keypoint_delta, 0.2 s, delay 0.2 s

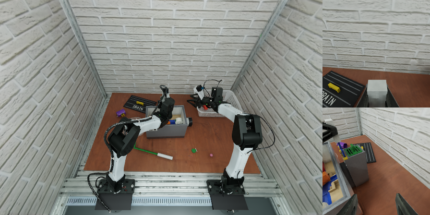R 220 656 651, -80 32 51, 53 0 85, 56. L 34 617 634, -6 12 99, 100 -3 6, 22. Camera 865, 1 76 65, 100 -2 0

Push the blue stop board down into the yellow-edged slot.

R500500500498500496502500504 L504533501498513498506510499
